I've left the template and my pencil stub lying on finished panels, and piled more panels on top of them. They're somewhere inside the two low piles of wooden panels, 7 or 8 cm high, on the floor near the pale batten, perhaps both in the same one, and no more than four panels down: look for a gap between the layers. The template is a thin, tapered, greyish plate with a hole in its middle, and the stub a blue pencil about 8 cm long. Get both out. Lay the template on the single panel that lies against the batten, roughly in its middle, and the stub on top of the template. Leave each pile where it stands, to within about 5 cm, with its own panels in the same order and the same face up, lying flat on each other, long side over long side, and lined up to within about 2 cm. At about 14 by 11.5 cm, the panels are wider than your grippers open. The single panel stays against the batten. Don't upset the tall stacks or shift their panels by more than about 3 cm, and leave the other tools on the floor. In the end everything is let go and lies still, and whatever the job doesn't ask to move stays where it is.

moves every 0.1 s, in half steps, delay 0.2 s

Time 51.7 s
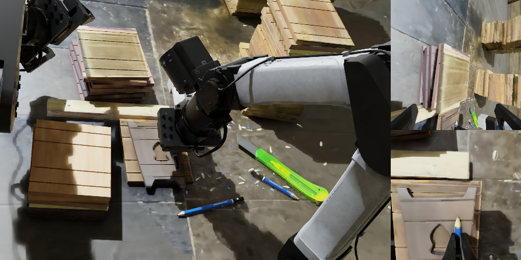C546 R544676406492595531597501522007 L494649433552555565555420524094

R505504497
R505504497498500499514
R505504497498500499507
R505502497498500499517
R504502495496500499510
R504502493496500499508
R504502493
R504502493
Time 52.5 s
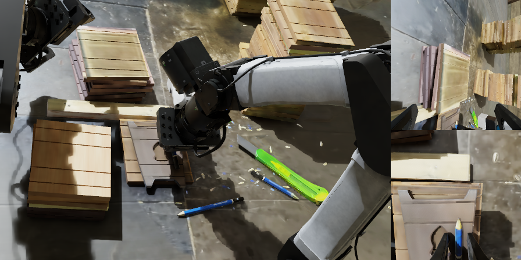C546 R543676407492594532597501522026 L494649433552555565555420524094

R504502493
R504480493
R504458495
R506434495498500499505
R504412501503500503505
R503388509510500509517
R505374512513500512514
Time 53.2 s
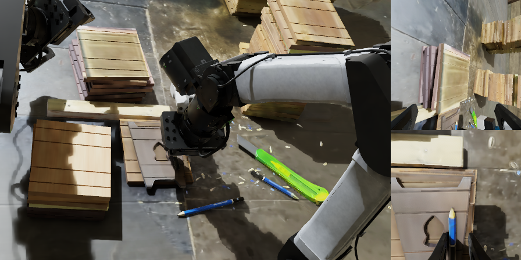C546 R547675403498597526597497522030 L494649433552555565555420524094

R517372507513498512527
R525374500512496510520
R531376495510496509531
R532376491510494507521
R518404497512494508510
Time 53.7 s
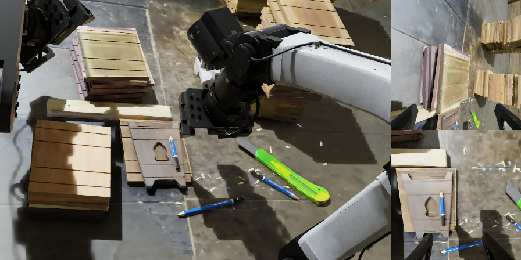C546 R553658402497597526598497520069 L494649433552555565555420524094

R504434501512494508500
R493458508510494509500
R487464515512494510500
R483462522515496511500
R480462523517496512500
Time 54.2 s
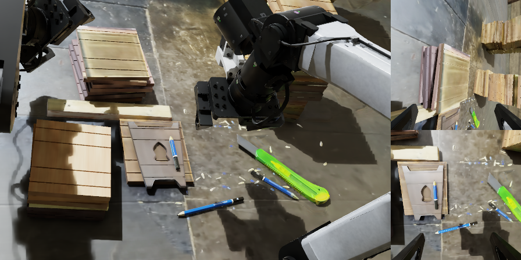C546 R558649398498597524598496520084 L494649433552555565555420524094

R481464521515496511500
R484470518513498510500
R490482513508498507500
R493494508
R497500503
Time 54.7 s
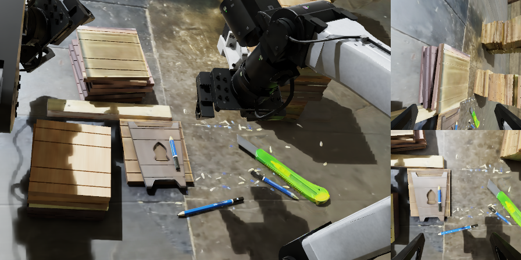C546 R556644400494595529598499522084 L494649433552555565555420524094

hold
hold
hold
hold
hold
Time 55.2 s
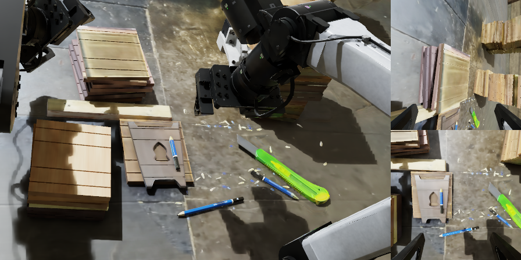C546 R556644401493595531597500522084 L494649433552555565555420524094

hold
hold
hold
hold
hold
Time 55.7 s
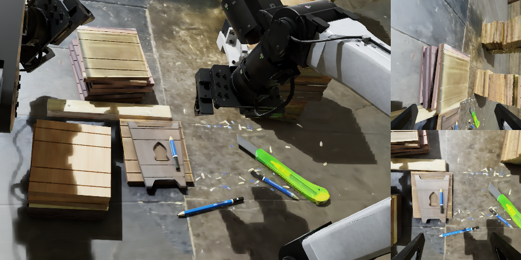C546 R556644401493595531597500522084 L494649433552555565555420524094

hold
hold
hold
hold
hold
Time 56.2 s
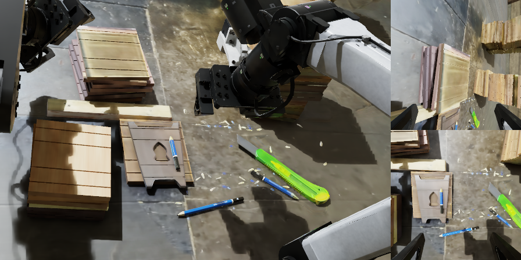C546 R556644401493595531597500522084 L494649433552555565555420524094

done
